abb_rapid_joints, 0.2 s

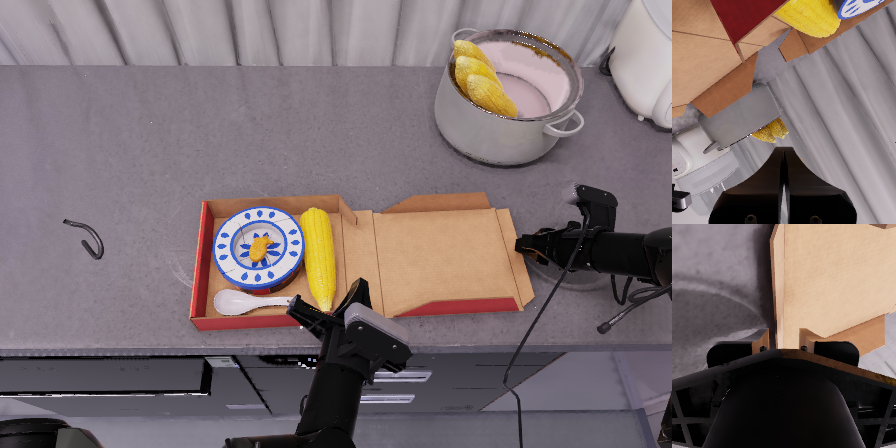R joints -27 93 -51 51 48 -56, 346 -331 47, 50 38 -78, -3 90 42, 28. L joints -83 99 -54 91 64 -97, 237 -41 144, 94 -24 -24, 33 81 49, 0. Camera -8 -2 711, 52 -2 -85, -3 -100 0
T_ROB_R: MoveAbsJ [-26.6,92.9,-51.0,51.2,47.9,-56.0], vmax, fine, tool0;
T_ROB_R: g_MoveTo 28.3;
T_ROB_L: MoveAbsJ [-83.2,99.0,-54.3,91.1,63.7,-97.2], vmax, fine, tool0;
T_ROB_L: g_MoveTo 0.0;

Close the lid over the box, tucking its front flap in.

T_ROB_R: MoveAbsJ [-24.9,94.9,-50.4,52.6,45.4,-57.2], vmax, fine, tool0;
T_ROB_R: g_MoveTo 29.0;
